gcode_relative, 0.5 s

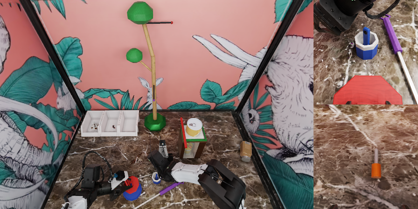R 377 -7 33, 76 1 -65, 4 -100 2, 59. L 205 159 89, 30 -83 -46, -94 -34 0, 29. Camera -48 15 882, 70 1 -71, 0 -100 -1

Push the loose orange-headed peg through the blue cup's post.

T1 G91 G1 X0.2 Y-0.1 Z-0.1 A-0.2 B0.1 C-0.1 S59.3
T2 G91 G1 X0.0 Y0.0 Z0.0 A0.0 B0.0 C0.0 S0.0
